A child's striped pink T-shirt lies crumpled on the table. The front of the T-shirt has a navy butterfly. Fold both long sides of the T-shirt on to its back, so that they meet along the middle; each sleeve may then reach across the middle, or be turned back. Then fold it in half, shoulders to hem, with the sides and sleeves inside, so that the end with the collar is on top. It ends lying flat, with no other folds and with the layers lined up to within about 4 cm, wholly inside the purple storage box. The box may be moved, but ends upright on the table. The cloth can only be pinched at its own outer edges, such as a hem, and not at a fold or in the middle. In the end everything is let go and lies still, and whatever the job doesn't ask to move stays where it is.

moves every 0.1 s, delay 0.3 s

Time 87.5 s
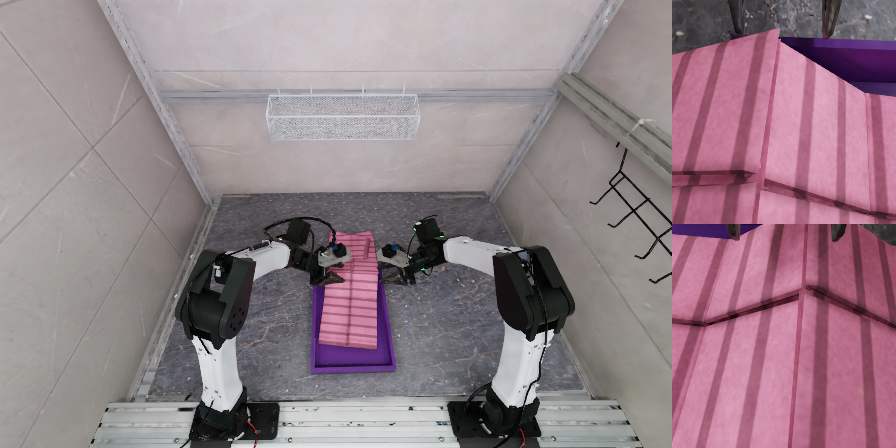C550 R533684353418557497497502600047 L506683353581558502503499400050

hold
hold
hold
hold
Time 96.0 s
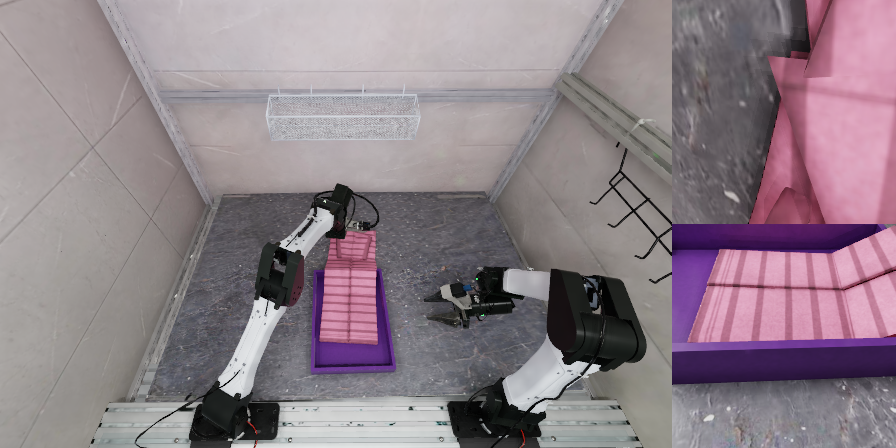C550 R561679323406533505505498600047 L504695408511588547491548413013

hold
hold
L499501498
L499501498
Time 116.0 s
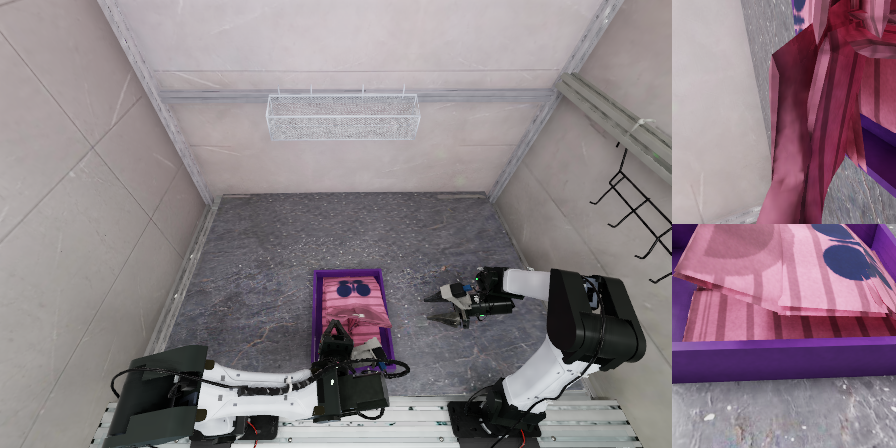C550 R561679323406533505504498600047 L499666310501532595484594468010

L497506492507498493500
L500507491507499494500
L500507492506500496500
L500505493506500497500
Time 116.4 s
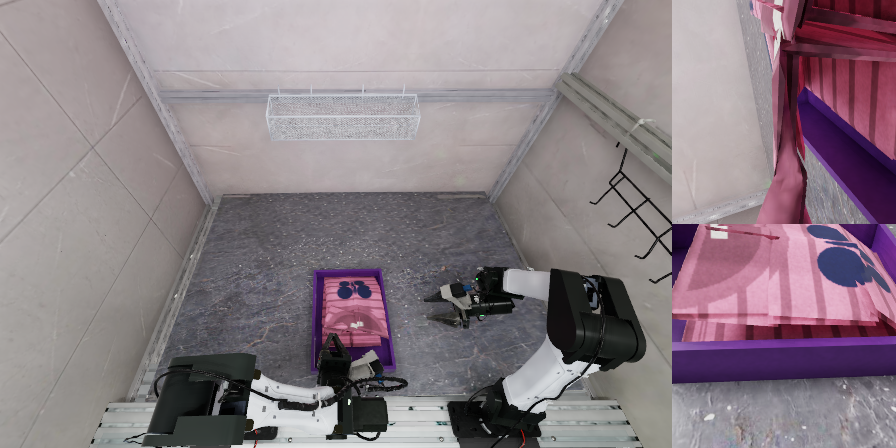C550 R561679323406533505504498600047 L498674306499529596487595472009

L499504494506500497500
L499503495506500497500
L499503495505501498500
L498503495505501499500
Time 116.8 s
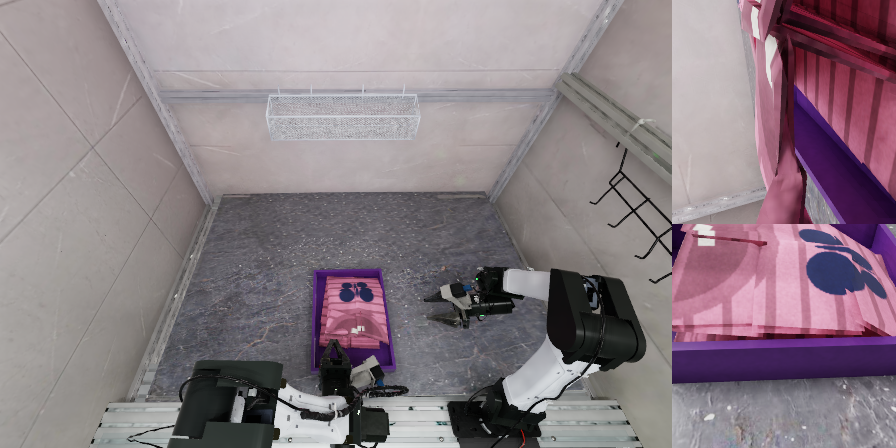C550 R561679323406533505504498600047 L498677303498526596490596474009

L499501496505502499500
L499500497504502500500
L499498498504502500500
L499497499504502500500
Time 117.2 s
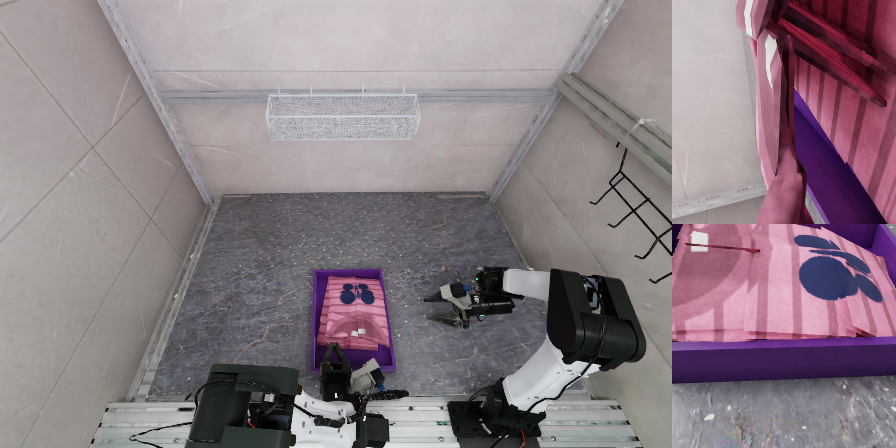C550 R561679323406533505504498600047 L498679302498525597492596475009

L499497499504502500500
L499497499504502501500
L498498499503502501500
L498499500503501501500
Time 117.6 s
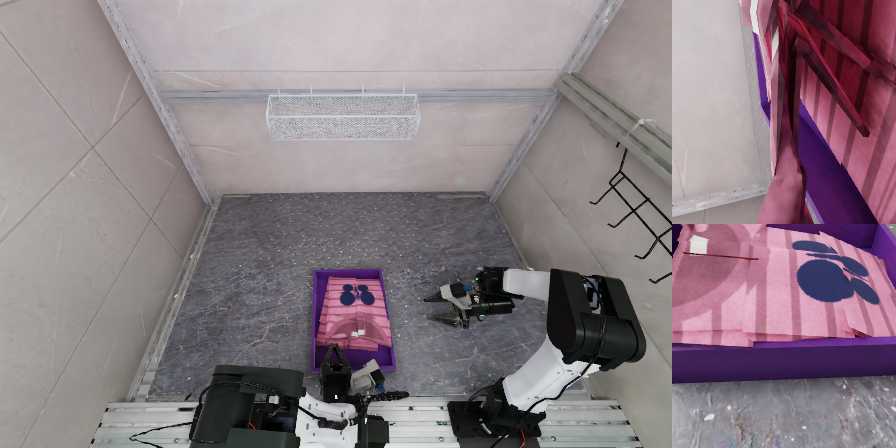C550 R561679323406533505504498600047 L498680302498525597493597475009

L497500500
L497501500
L498501500
hold
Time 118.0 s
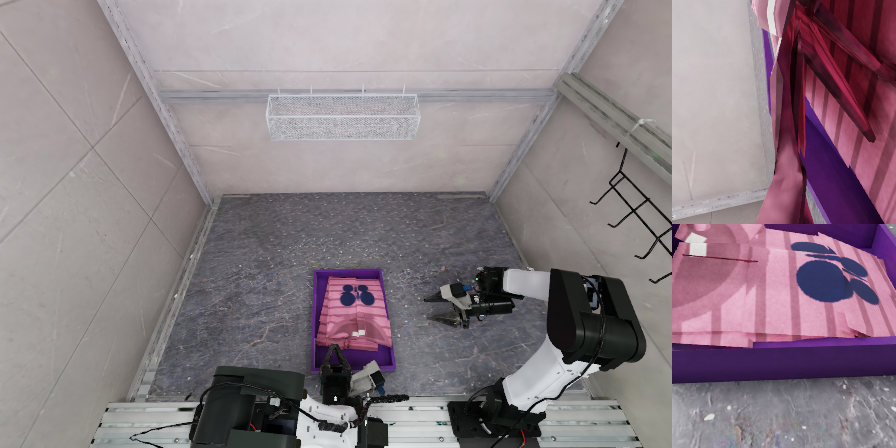C550 R561679323406533505504498600047 L498679301500522598492597478009

hold
hold
hold
hold
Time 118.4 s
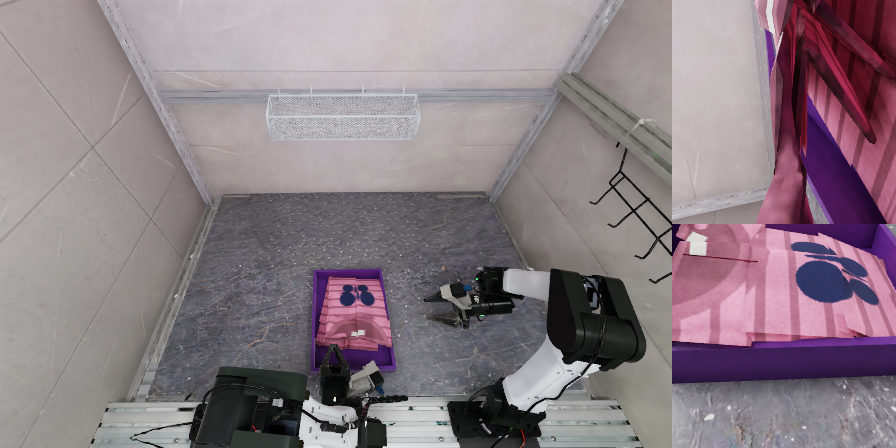C550 R561679323406533505504498600047 L498679301500521598492598479009

hold
L498482509497500501500
L496463518496500501500
L495447524494500499500
L497441526494501498500
L489459519494502502500
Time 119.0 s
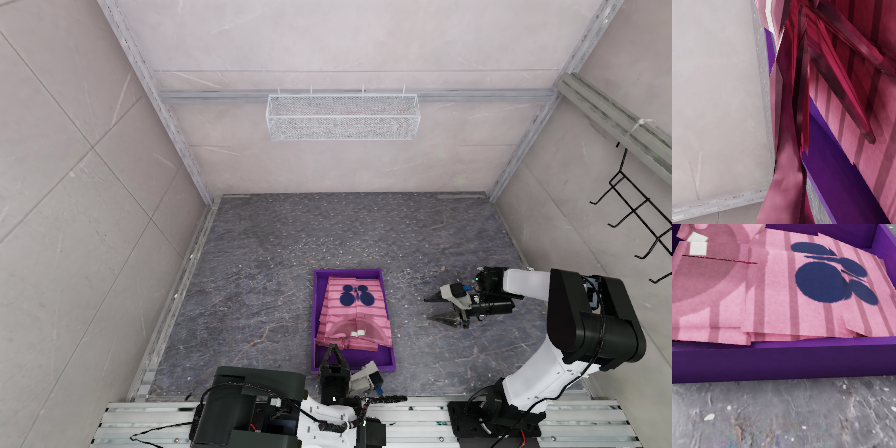C550 R561679323406533505504498600047 L497677302500521598490597479009

L479477513494503505500
L471497504495504505500
L466508498496503503500
L479509497497503500500
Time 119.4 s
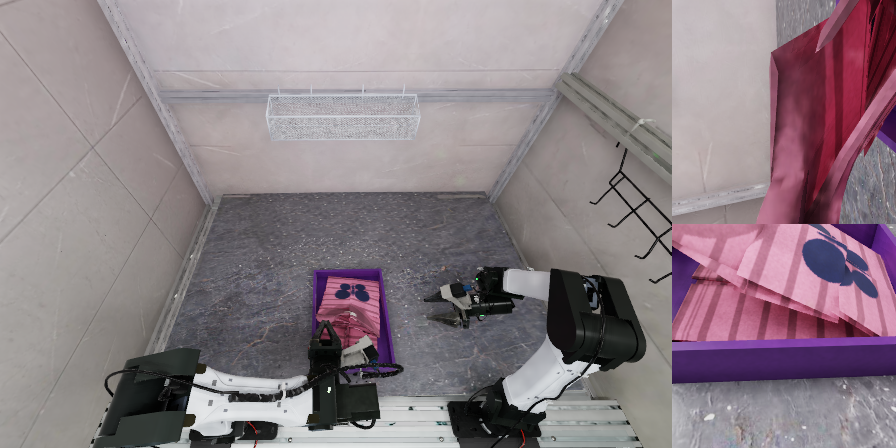C550 R561679323406533505504498600047 L492660310498524597495597476009

L491517491498502498500
L498526485499501497500
L500523487499501497500
L500526486500499495500
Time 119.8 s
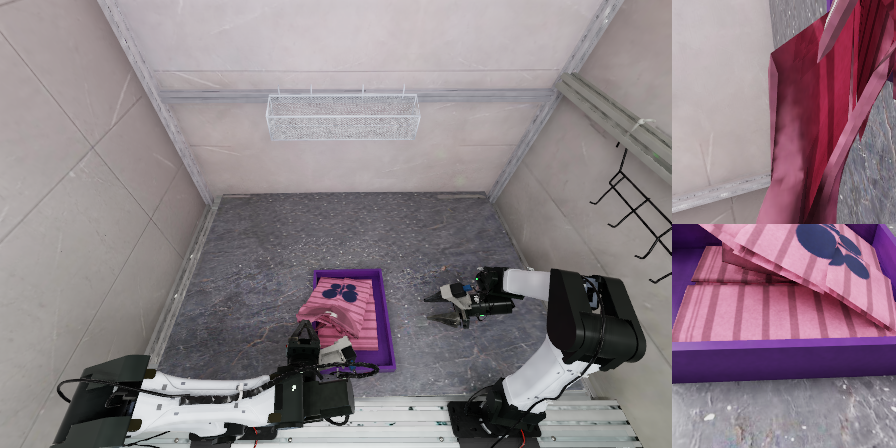C550 R561679323406533505504498600047 L481661310498526597489596474009

L502526486500498491500
L511530484498498492500
L515527485496497491500
L515516490495497489500
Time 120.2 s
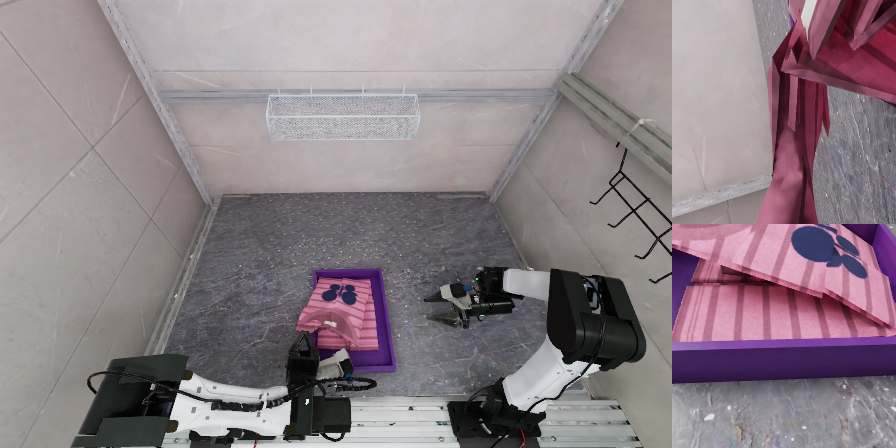C550 R561679323406533505504498600047 L481670305500526597484595474009

L517515491492497490500
L516515493491497492500
L518517492490498494500
L516514493491499494500
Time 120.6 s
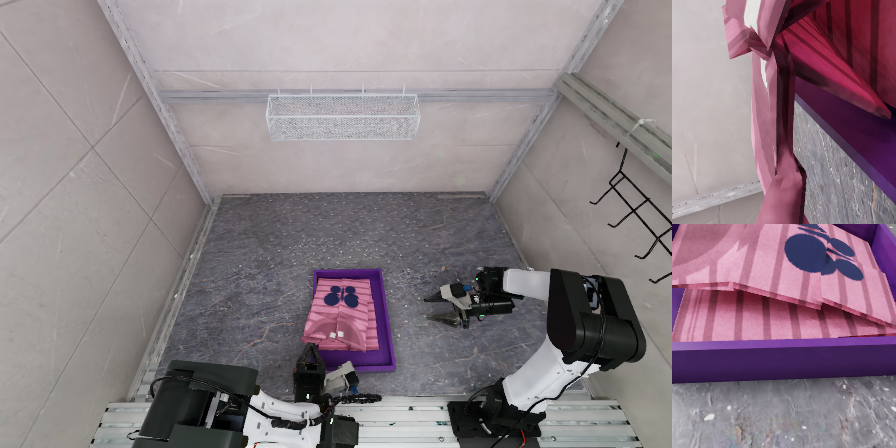C550 R561679323406533505504498600047 L484678302500525597485596475009

L515512493491499495500
L515511494491499496500
L516510494491500497500
L515510495491500498500
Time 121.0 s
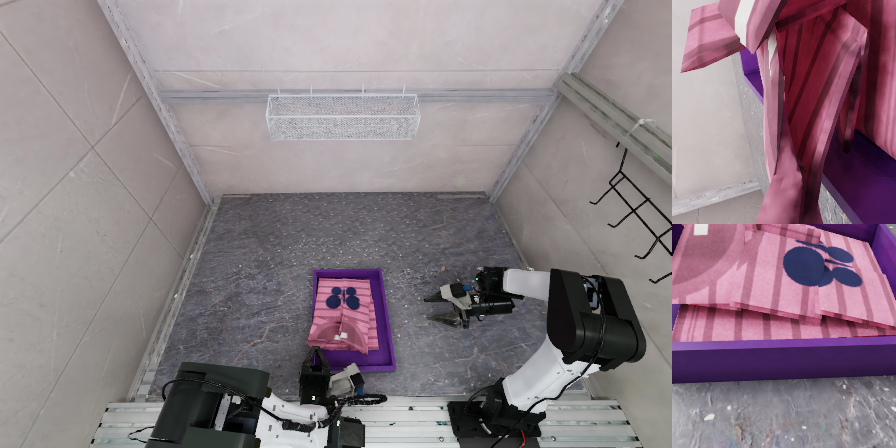C550 R561679323406533505504498600047 L487681300500530595489595470009

L514510495492500498500
L515510495492500498500
L513509496492500498500
L511507497493500498500
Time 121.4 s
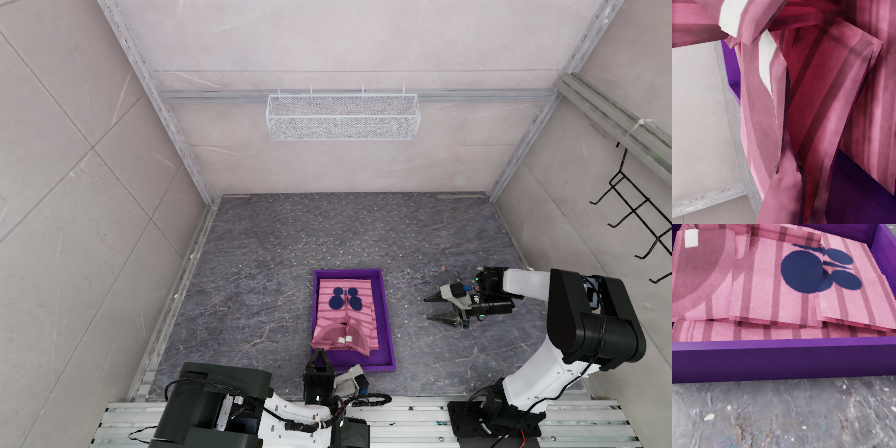C550 R561679323406533505504498600047 L490683299500534594490593466009

L509506497494500498500
L508505497495499498500
L507504497495499498500
L507504497495499498500
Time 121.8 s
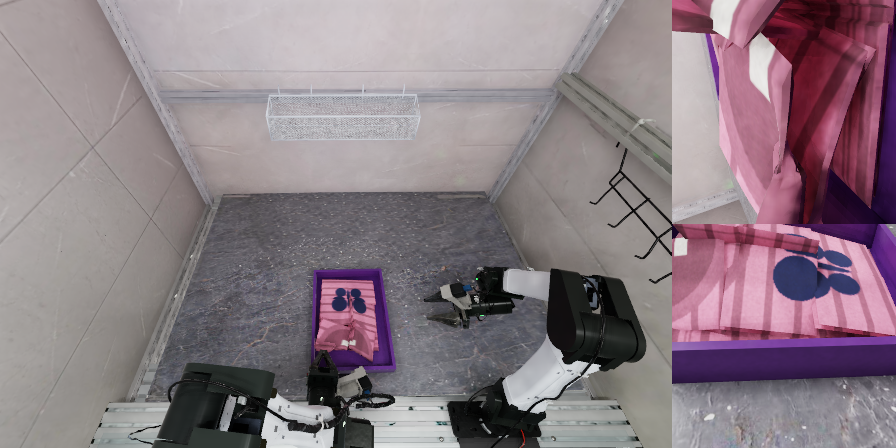C550 R561679323406533505504498600047 L491684299501537593490592463009

L505503498496499499500
L503502499
hold
hold
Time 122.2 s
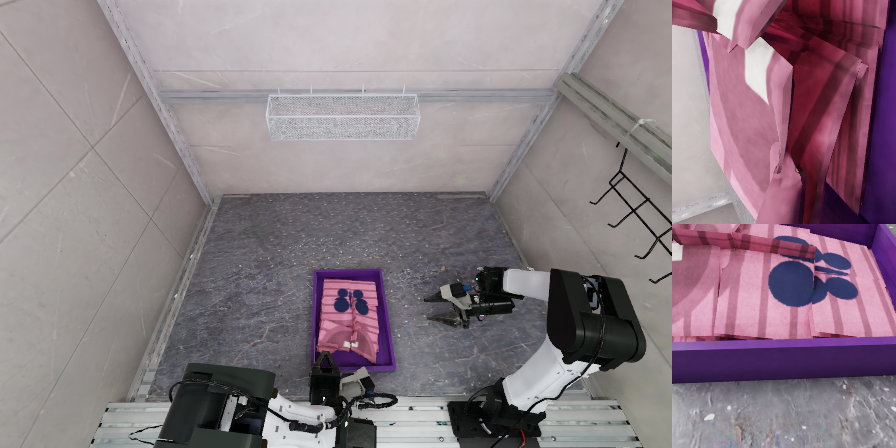C550 R561679323406533505504498600047 L493685298501539592491592461009

hold
hold
hold
L500500500501500500522
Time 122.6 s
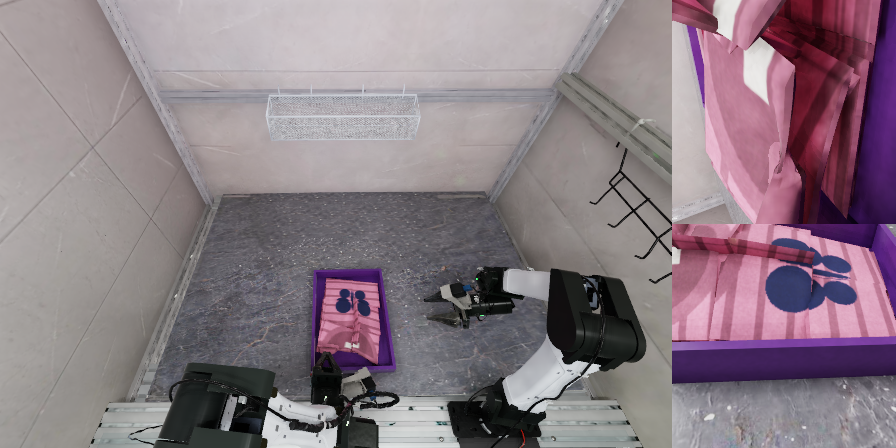C550 R561679323406533505504498600047 L493685298500541591491591459009

L500500500501500500522
L500500500501500500514
hold
hold
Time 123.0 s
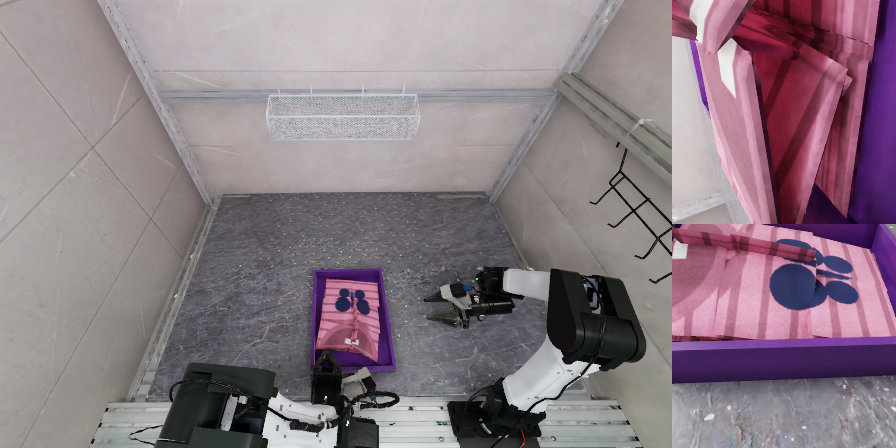C550 R561679323406533505504498600047 L493685298500541591491591459023

hold
L498486486499500499500
L497473472497500498500
L492466470492499497500
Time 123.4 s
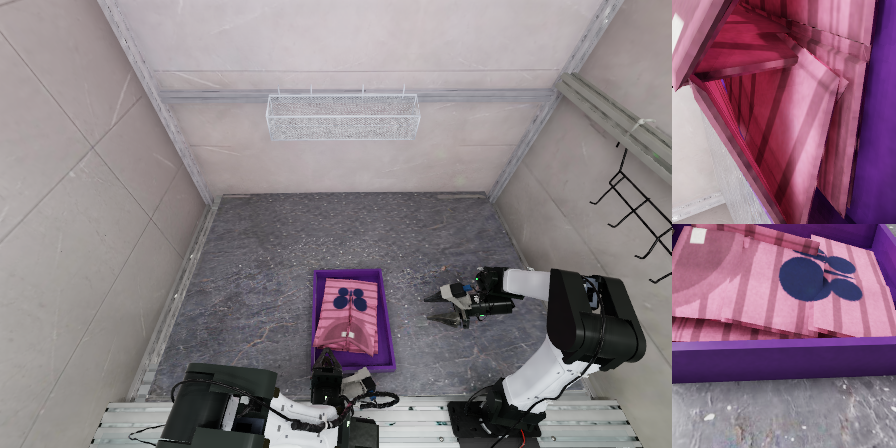C550 R561679323406533505504498600047 L493685298500541591491591459030

L482464477487497497500
L471467492482494497500
L470471499478494499500
L471476503475496499500
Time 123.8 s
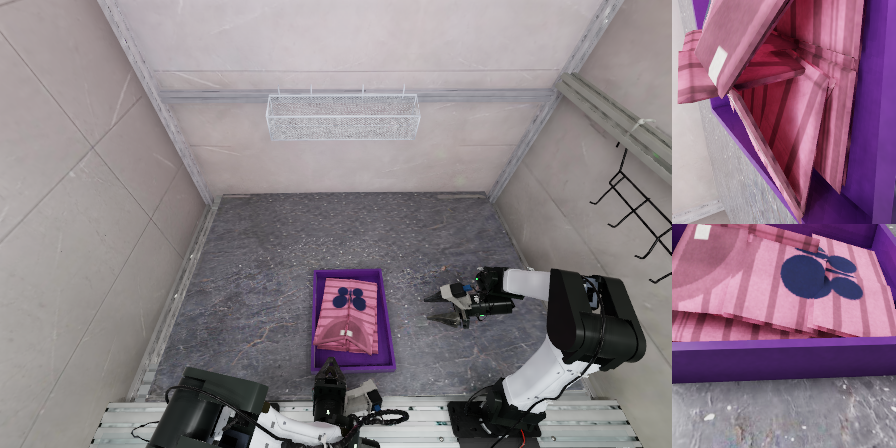C550 R561679323406533505504498600047 L496679290504545589493589456030

L474480505474498500500
L476486507473502500500
L480491508473505500500
L484497511473509498500
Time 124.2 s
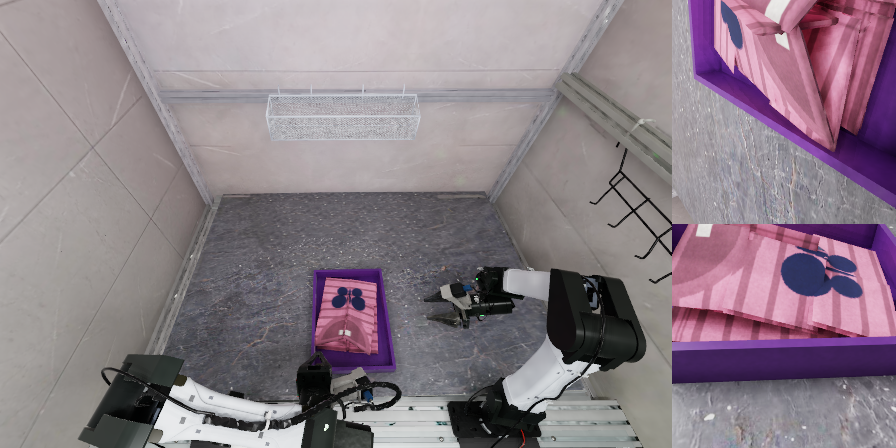C550 R561679323406533505504498600047 L488668291503562579506578438030

L488500512473512496500
L494501514474514492500
L499500515474516490500
L504498515475518487500
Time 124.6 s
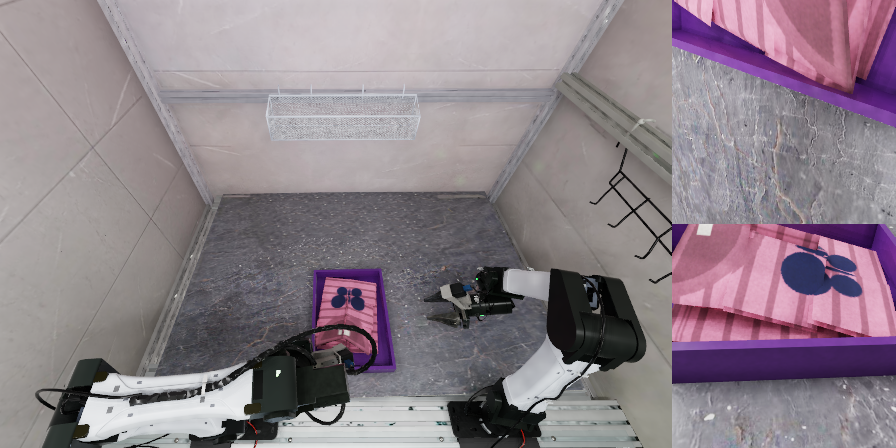C550 R561679323406533505504498600047 L479665297500580561512560421030

L508495517476519484500
L510495516479520483500
L511495514482519484500
L512494510486518485500
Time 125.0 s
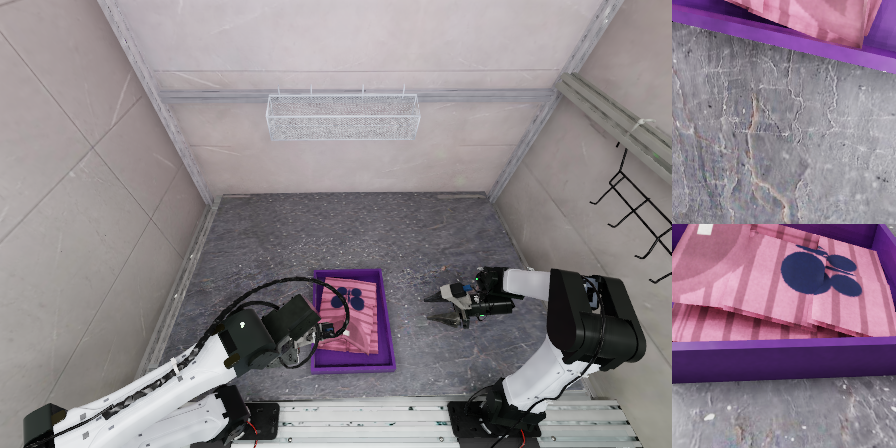C550 R561679323406533505504498600047 L471666304505593536516535408030

L513493504491516488500
L511493503493513489500
L508493502494511490500
L506493505494508490500
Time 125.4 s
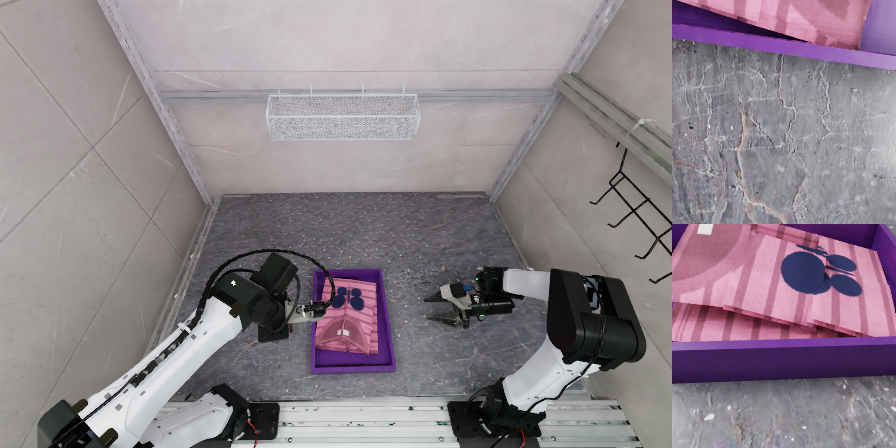C550 R561679323406533505504498600047 L469666310516598516512514402030

L505493506495507491500
L506493505495507491500
L506493505495507491500
L506494504496506492500
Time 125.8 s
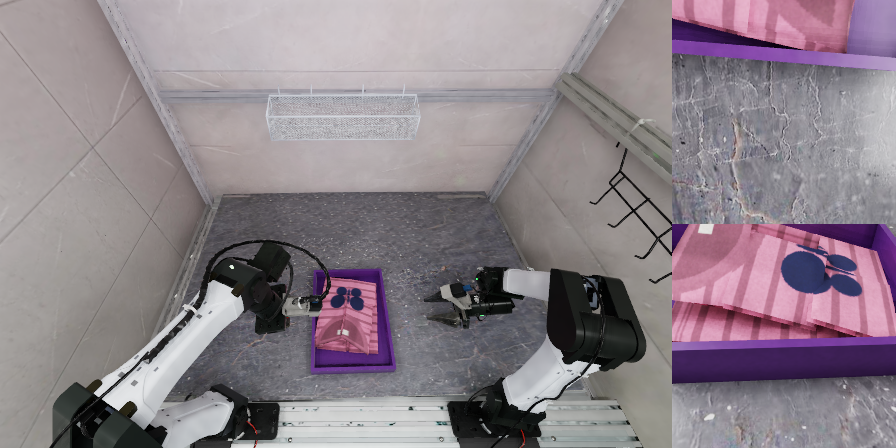C550 R561679323406533505504498600047 L469666312521598506508505400030

L507494501498506493500
L508494499499505493500
L508494499500504494500
L508495500501503494500
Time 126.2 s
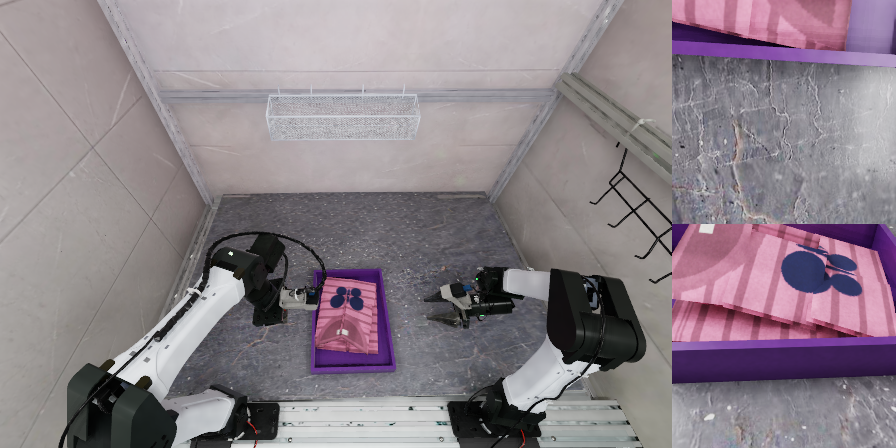C550 R561679323406533505504498600047 L468665314523597500506499400030

L508495500501503494500
L507495501501503495500
L505496501501502496500
L503497501
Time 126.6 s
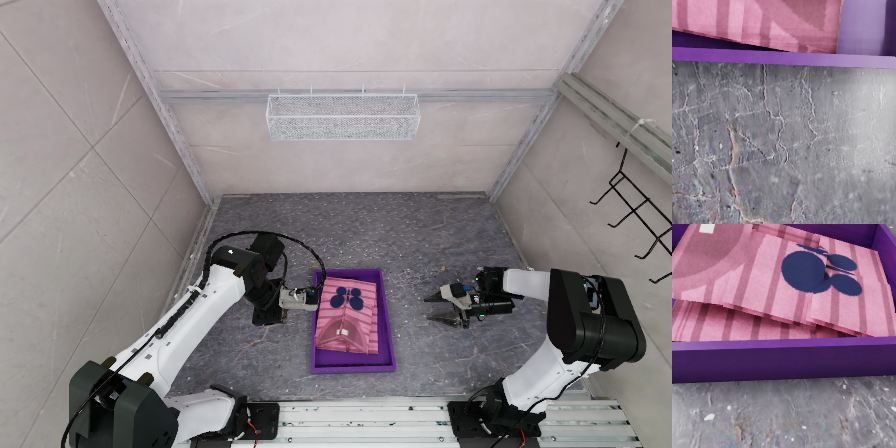C550 R561679323406533505504498600047 L469665313525597498504497400030

hold
hold
hold
hold
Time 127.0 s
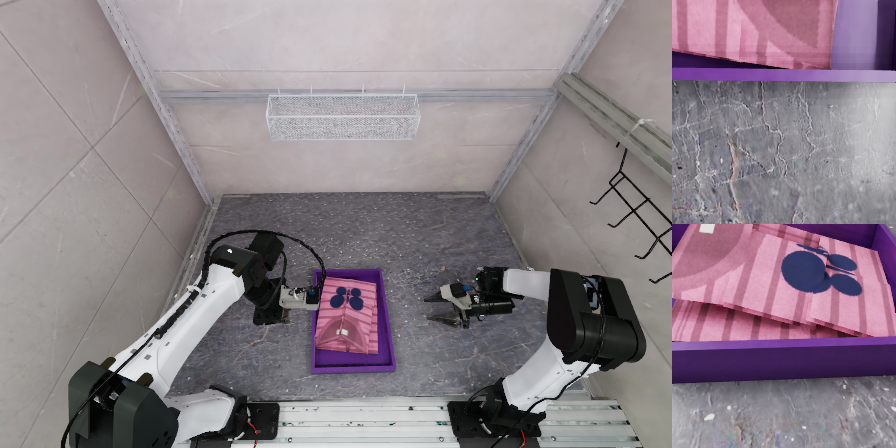C550 R561679323406533505504498600047 L470664313529596498501497400030

R490495493498501494500 L494504501501499492500
R480489487497503488500 L489508500501499484500
R472484482497504482500 L486513498501500478500
R470483485497507479500 L490514494501503475500
R473489490494510478500 L494513495502505473500
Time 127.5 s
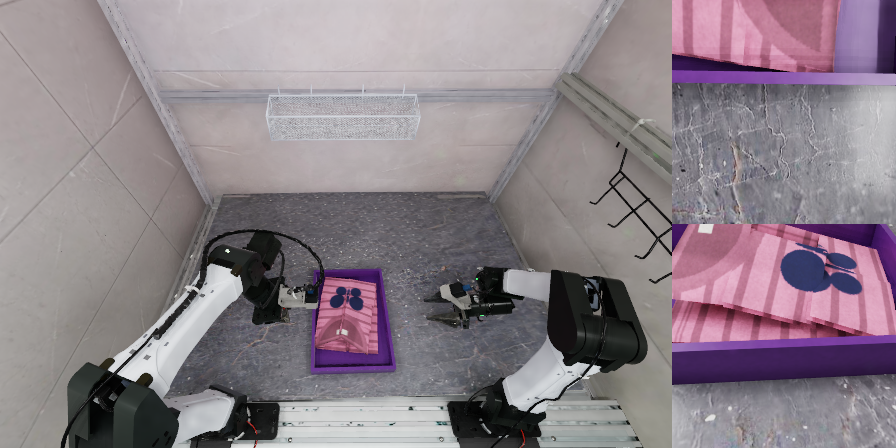C550 R560678322406535505505500600047 L469664314533594499503498400030

R474494491491513478500 L495511495503505471500
R472500490491514477500 L497512496504505471500
R471504490493516476500 L498514496504504470500
R470510491495516477500 L501514497506501472500
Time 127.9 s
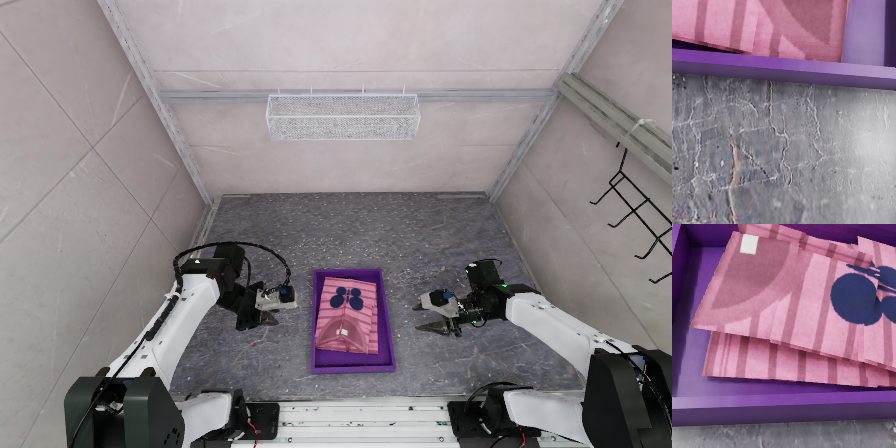C550 R549671313414552503503499600047 L462669314553585501508497400030

R472511496497517478500 L502512498507498473500
R480507506501517484500 L505507498506498480500
R480502511504516488500 L505505499506495482500
R479497514506514491500 L504504499506493485500
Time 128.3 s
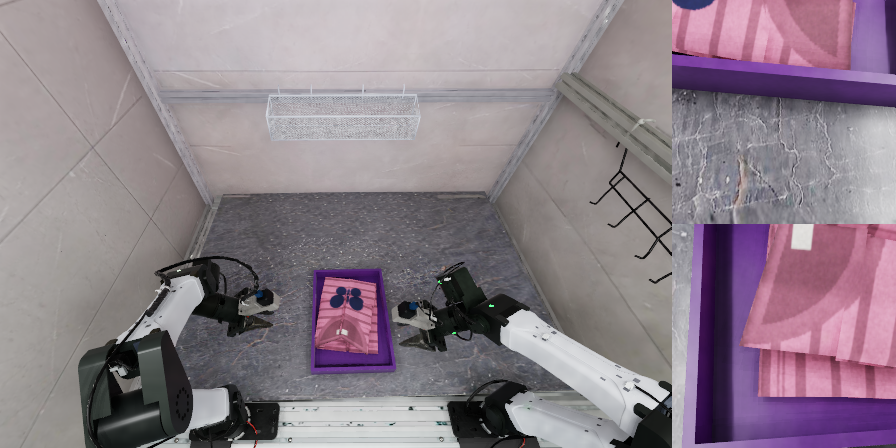C550 R538673303429571498506509599047 L458674315573568506509498400030

R475494512506511493500 L504505497504492485500
R479492514507509497500 L504504498502494488500
R481491514507508498500 L505503498501494489500
R482491513507507499500 L504503497500494490500
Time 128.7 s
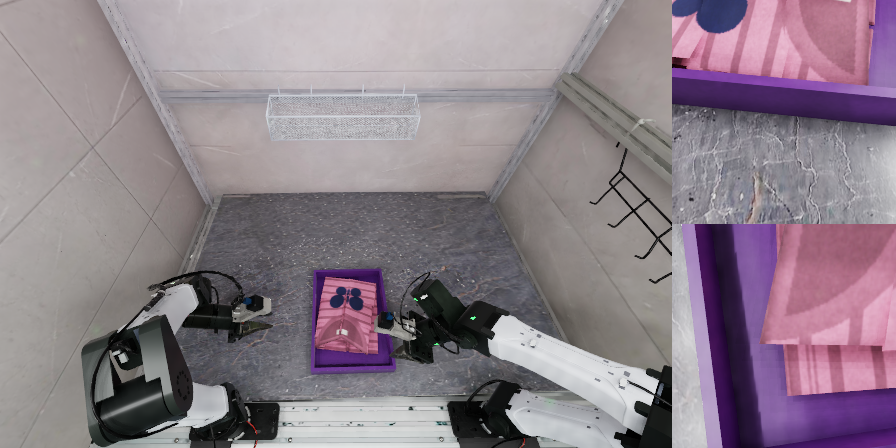C550 R533678299444583499516512598047 L458676315581556515516505401030

R480490511507506500500 L504503496499494490500
R482490510506505500500 L504503496499494491500
R483491510506505500500 L505503496499495491500
R482490510506504500500 L504503495499495491500
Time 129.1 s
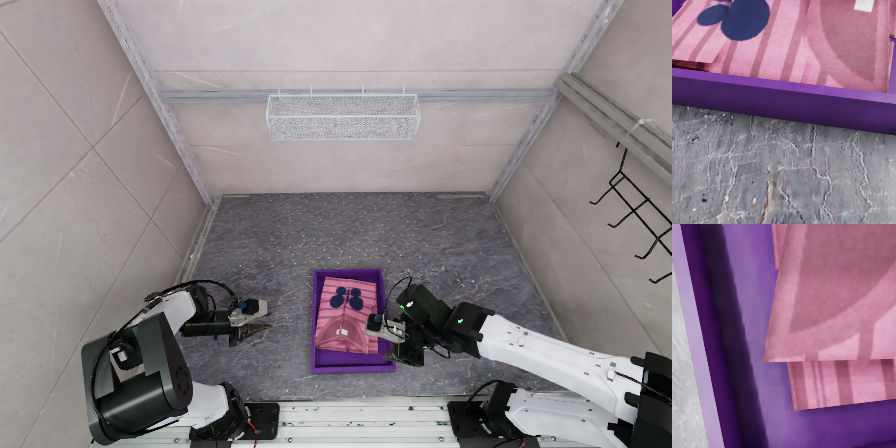C550 R530679298450587502521510597047 L457678316584550523522508403030

R482491509506504501500 L504503496499494491500
R484490509506503502500 L505502495498496492500
R487489511506503503500 L506501495497498493500
R488488512506503504500 L506500495496499494500
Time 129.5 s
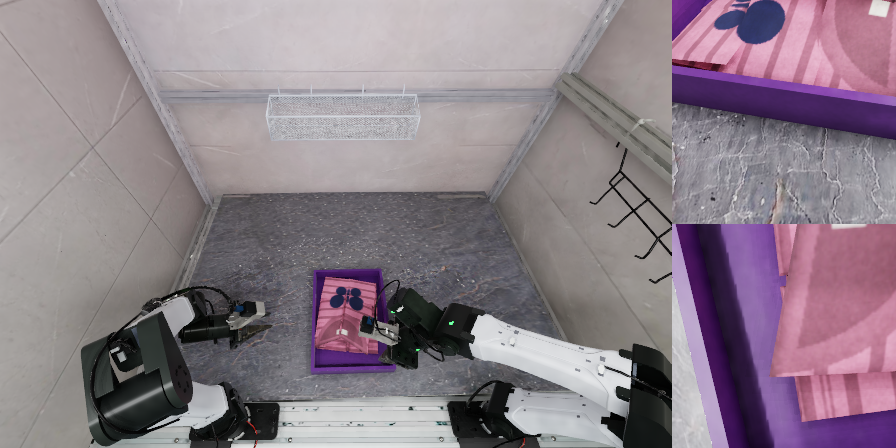C550 R527680297455589502523509597047 L457679317584546529528510404030

R487488512506502505500 L506500495496499494500
R487488511506502505500 L505500494496499494500
R487488511506501505500 L505501495496499495500
R488489510505501505500 L504500496497499497500
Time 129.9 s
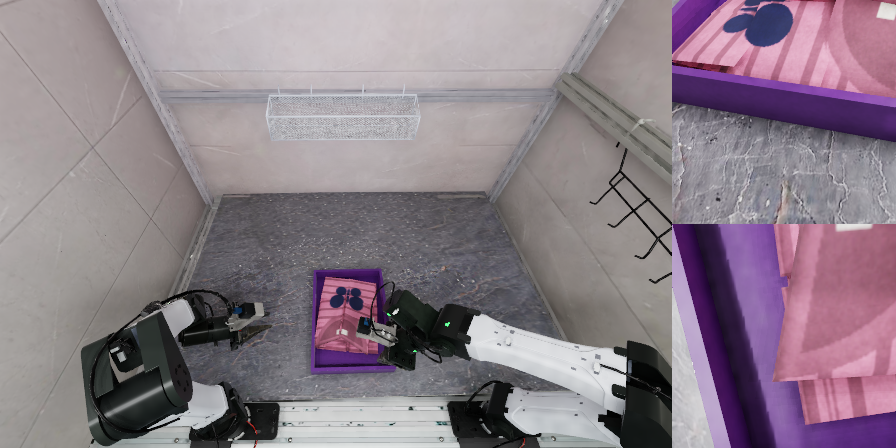C550 R527680297457590503525509596047 L457679317584543531530510405030

R490492508504501504500 L503499497498500498500
R494496505503501503500 L501499498
R497498502
R499499501
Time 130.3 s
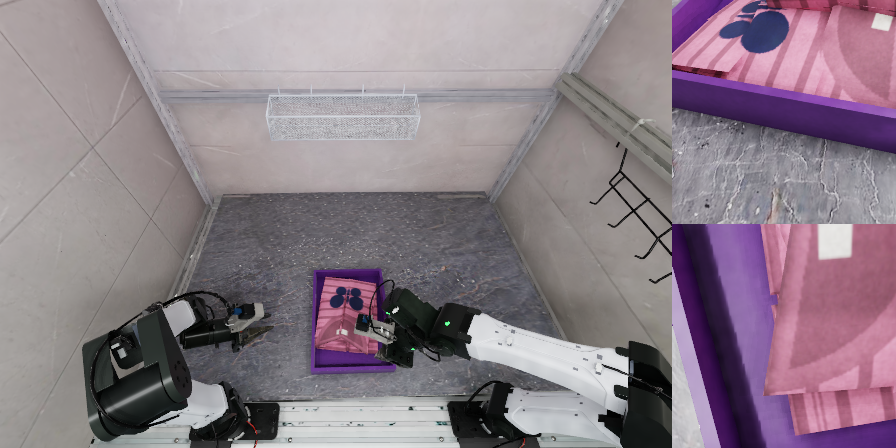C550 R525678299455589506526506596047 L458679316586541531531507405030

hold
hold
hold
hold
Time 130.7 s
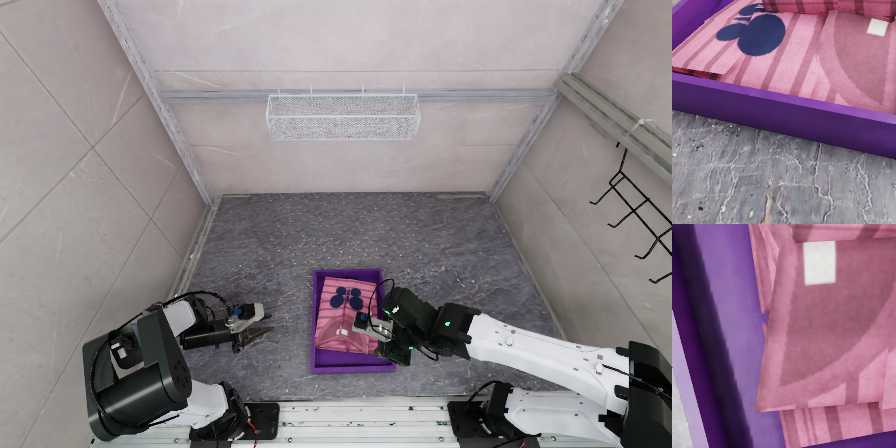C550 R524677300453588509526505596047 L458679315586540531531506405030

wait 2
R490507501499499500494
R482511503499499500494
R477514504
R477512505
R478506507
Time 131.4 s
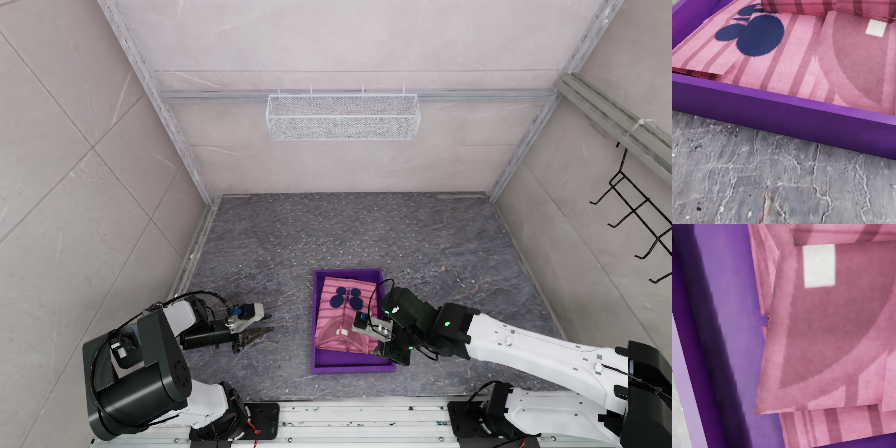C550 R523678300453588508526505596044 L458679315586540530531505405030

R480504507502501502500
R483504507
R486504506
R488505505
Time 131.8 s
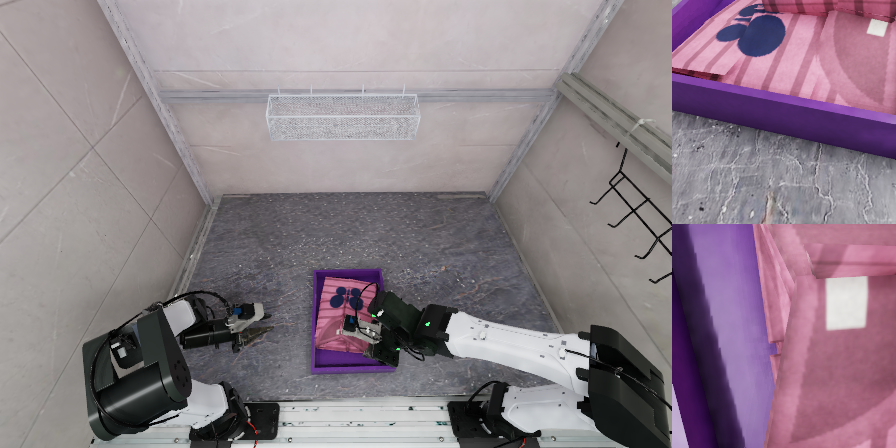C550 R518683300454589506525506597042 L458679315586540531531506405030

R489505505
R489506504
R491505504
R492503503501500501486
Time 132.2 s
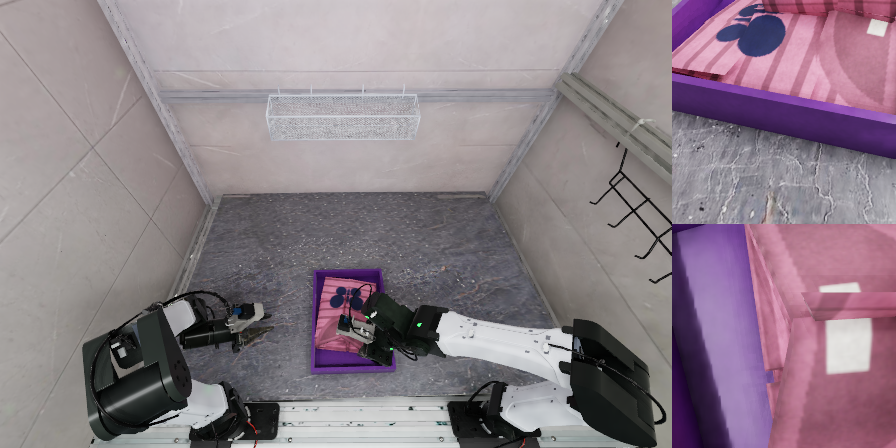C550 R515685301454588507526506597042 L458679315586540531531506405030

R494501503501500501486
R495500503501500501493
R496501502
R497501502
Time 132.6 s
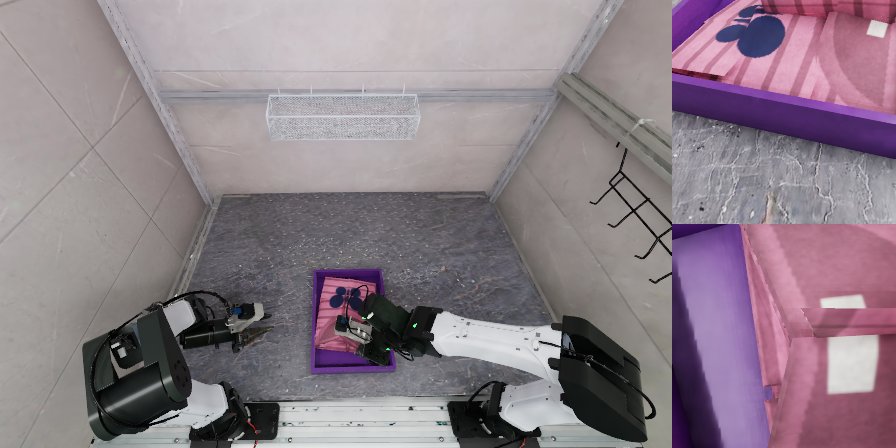C550 R513687302453588508526505596032 L458679315586540531531506405030

R497501501
R498501501500500500490
R498500501500500500490
R498499501500500500494
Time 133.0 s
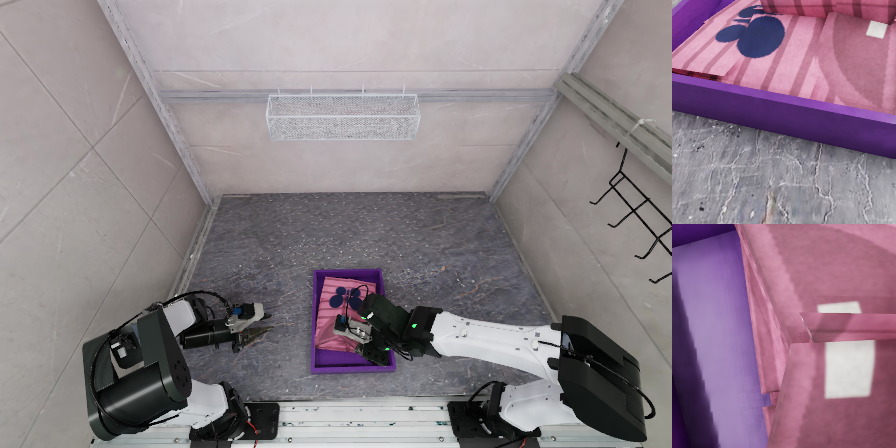C550 R513687302453588508526505597029 L458679315586540531531506405030

R498499501
hold
hold
R501500499500500500490
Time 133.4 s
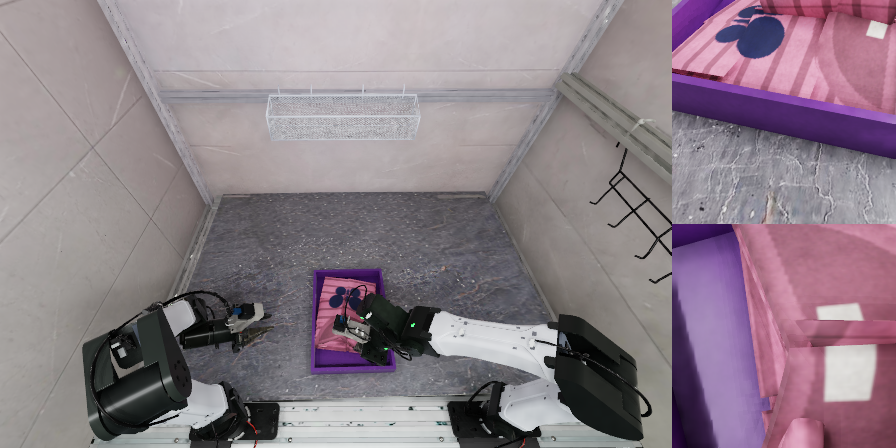C550 R512687302453588508526505597019 L458679315586540531531506405030

R501500499500500500490
R501500500500500500494
hold
hold
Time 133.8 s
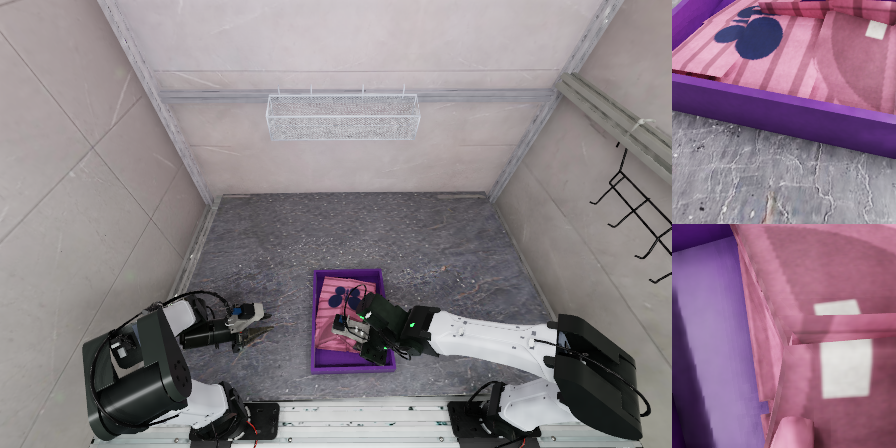C550 R512687302453588508526505597014 L458679315586540531531506405030

hold
R501500499500500500487
hold
hold
